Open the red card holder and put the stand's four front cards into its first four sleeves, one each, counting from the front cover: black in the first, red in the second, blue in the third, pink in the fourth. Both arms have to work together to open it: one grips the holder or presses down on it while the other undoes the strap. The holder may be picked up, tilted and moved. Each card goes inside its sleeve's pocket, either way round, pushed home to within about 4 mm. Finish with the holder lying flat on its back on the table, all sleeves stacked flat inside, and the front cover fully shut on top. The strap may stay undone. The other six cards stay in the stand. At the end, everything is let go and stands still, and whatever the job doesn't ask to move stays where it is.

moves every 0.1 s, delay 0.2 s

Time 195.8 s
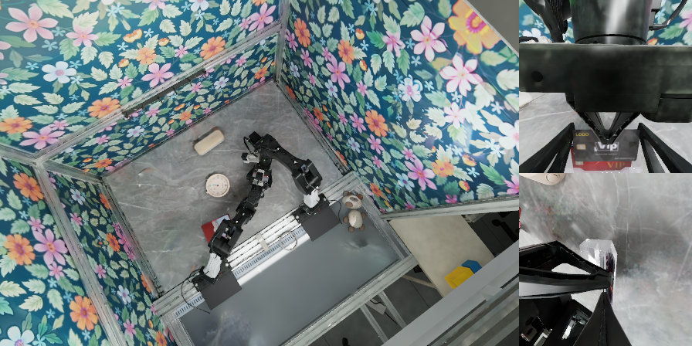C578 R507824322493594467524533591001 L506823326525516596597501475085

R501498500
R501497500
R501496500
R500496500
R500496500
R500496500
R500495500
R500495500
R500495500
R500496500
R500496499
R500497499
R500497500
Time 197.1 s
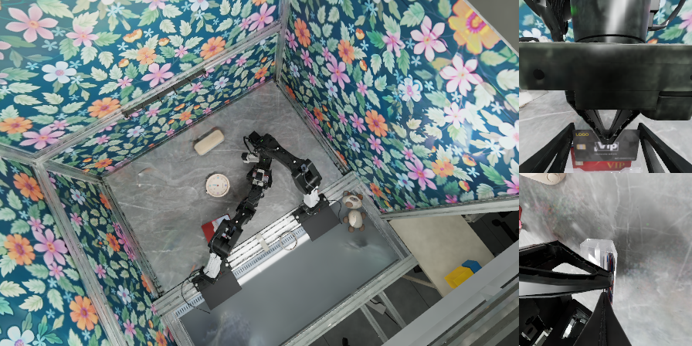C578 R507824322493594467524534591001 L506823326525515596597501475085

R500498500
hold
hold
hold
L500502499499500501514
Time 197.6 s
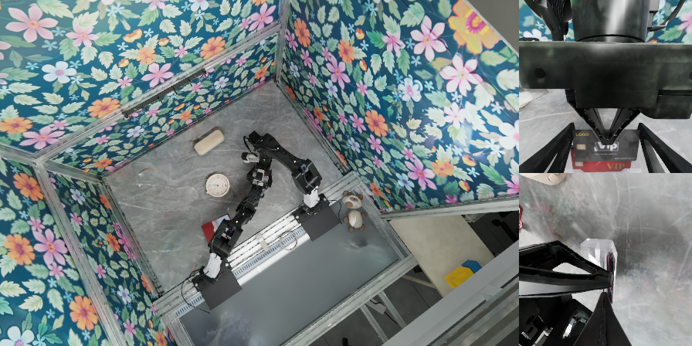C578 R507823322493594467524534591001 L506823327525515596597501475085

L500502499499500501511
L500502499499500501508
R498500503
R498500504
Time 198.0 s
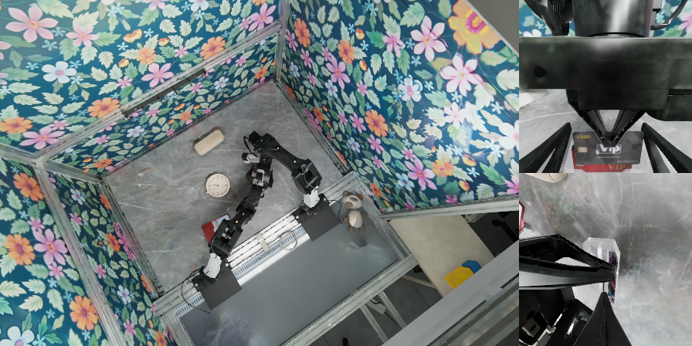C578 R508823321494594465524535590001 L506823327525515596597501475095

R498500504
R498500504
R498500503
R498500503 L496498485
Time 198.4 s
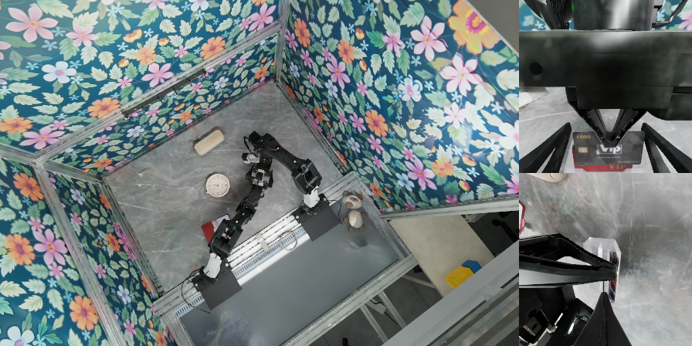C578 R508823321494593465524536590001 L506823327525516596597501475095

R498500503 L492496471
R499500503 L492495472
R501494503 L491485469503500498500
R502489504 L493477467505500496500
